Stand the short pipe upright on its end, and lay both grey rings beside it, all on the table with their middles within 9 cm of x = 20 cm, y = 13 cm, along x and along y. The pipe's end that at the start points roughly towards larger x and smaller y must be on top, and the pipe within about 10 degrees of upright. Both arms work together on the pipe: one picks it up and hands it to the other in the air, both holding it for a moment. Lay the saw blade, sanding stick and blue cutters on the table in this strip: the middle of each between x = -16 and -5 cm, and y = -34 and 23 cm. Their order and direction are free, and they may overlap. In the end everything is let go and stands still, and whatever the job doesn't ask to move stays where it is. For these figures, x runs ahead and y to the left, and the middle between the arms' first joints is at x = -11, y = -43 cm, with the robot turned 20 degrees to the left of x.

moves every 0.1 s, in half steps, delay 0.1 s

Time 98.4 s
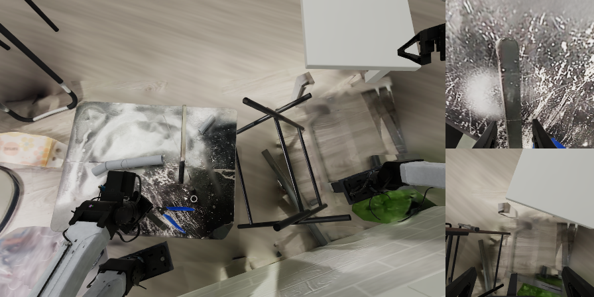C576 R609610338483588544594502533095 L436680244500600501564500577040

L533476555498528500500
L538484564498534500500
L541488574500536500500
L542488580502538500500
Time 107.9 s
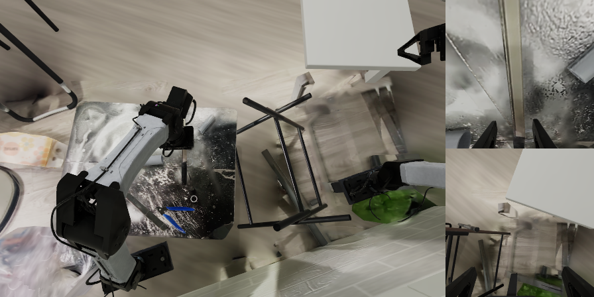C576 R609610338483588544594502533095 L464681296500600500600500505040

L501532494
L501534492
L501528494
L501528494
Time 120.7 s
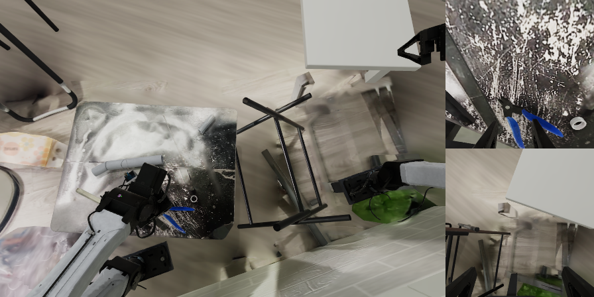C576 R609610338483588544594502533095 L451678246499600497580502559038

L561488523506510499500
L553488522504508498505
L549488518504508500505
L555488520504510500500
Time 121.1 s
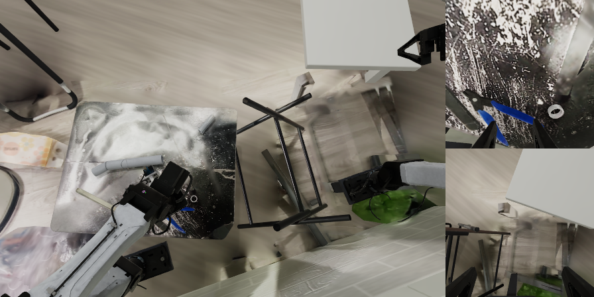C576 R609610338483588544594502533095 L462677249499600498586502551043

L544490515504508500500
L534490512504504500500
L530490513504504500500
L532490514504504500500
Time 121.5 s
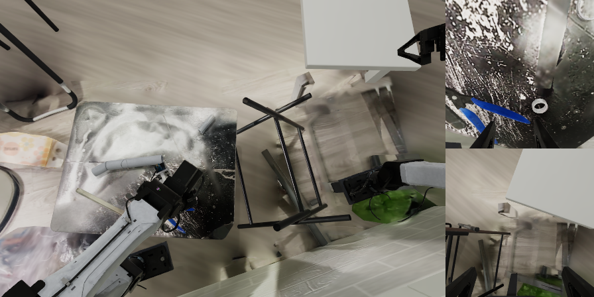C576 R609610338483588544594502533095 L467677250499600499589502546043

L532490514504506500500
L528490513
L523490511
L522490512504502500500
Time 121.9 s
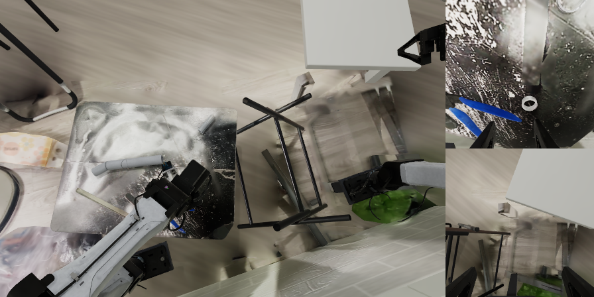C576 R609610338483588544594502533095 L470677250499600499590502543043

L523490511502504500500
L523490509
L519490508
L511490505
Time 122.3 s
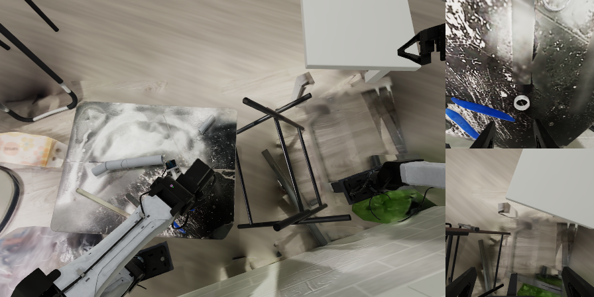C576 R609610338483588544594502533095 L473677251499600499591501541043

L509490505
L507490505
L509490505
L506494501
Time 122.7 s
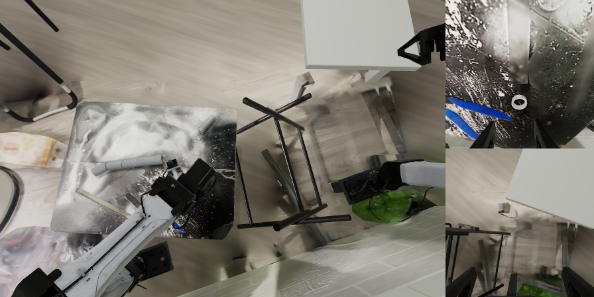C576 R609610338483588544594502533095 L474676252499600500591501541043

L502498498
hold
hold
hold
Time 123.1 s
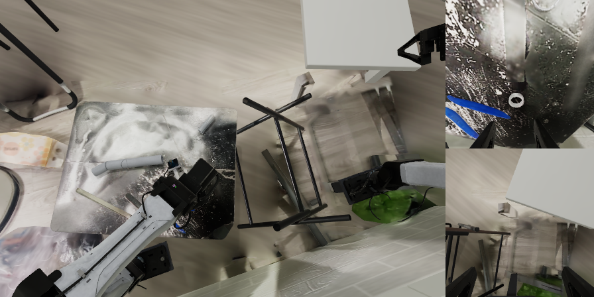C576 R609610338483588544594502533095 L474676252499600499591501541043

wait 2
L500508502
L500518502
L502534502
L502548502
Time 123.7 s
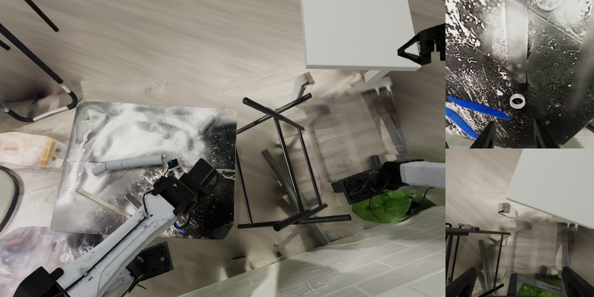C576 R609610338483588544594502533095 L474677252499600499591502541043

L502552500
L502546500
L504532504
L502524504505500495500
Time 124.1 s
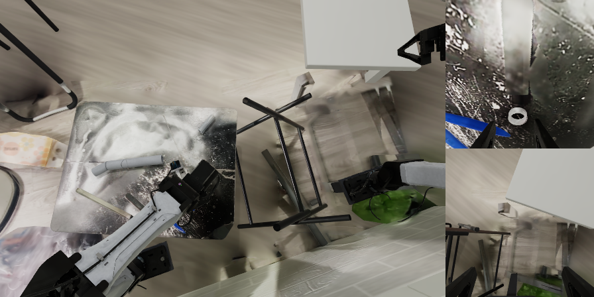C576 R609610338483588544594502533095 L474684252498600498591503541043

L502516502
L500514498
L500508498502500498494
L498508496500500500494
